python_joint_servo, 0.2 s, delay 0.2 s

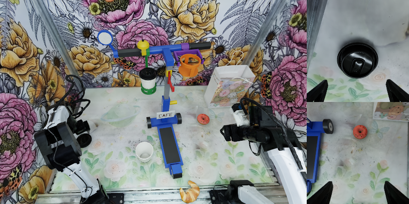R joints -1 54 66 -67 -5 -7, 234 -291 236, 57 9 -82, 15 -99 -1, 81. L joints 28 109 84 -66 0 -2, 311 469 71, -1 -1 -100, 50 -87 1, 93. Camera -109 72 860, 64 -2 -77, -3 -100 0
right.servo_j([-0.014, 0.951, 1.146, -1.168, -0.092, -0.128])
right.gripper.move(0.081)
left.servo_j([0.489, 1.905, 1.468, -1.147, 0.006, -0.037])
left.gripper.move(0.093)

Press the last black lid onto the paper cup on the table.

right.gripper.move(0.082)
left.servo_j([0.482, 1.926, 1.368, -1.016, -0.003, -0.044])
left.gripper.move(0.094)
